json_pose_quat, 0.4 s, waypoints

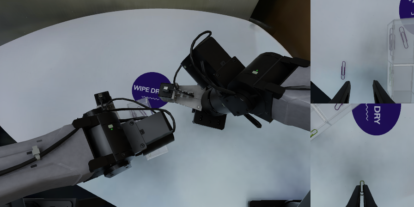R 248 -99 97, 24 10 -96, 95 -23 22, 7. L 166 106 72, 28 15 -95, 31 -95 -6, 37. Camera 60 13 599, 37 0 -93, 0 -100 0
{"right": {"position": [0.248, -0.099, 0.097], "rotation": [0.039, 0.774, 0.620, 0.127], "gripper": 0.007}, "left": {"position": [0.166, 0.106, 0.072], "rotation": [0.056, -0.975, -0.151, -0.151], "gripper": 0.037}}

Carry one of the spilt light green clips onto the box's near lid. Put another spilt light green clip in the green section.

{"right": {"position": [0.233, -0.065, 0.104], "rotation": [0.036, 0.849, 0.470, 0.239], "gripper": 0.003}, "left": {"position": [0.154, 0.156, 0.059], "rotation": [0.010, -0.993, -0.118, -0.015], "gripper": 0.038}}
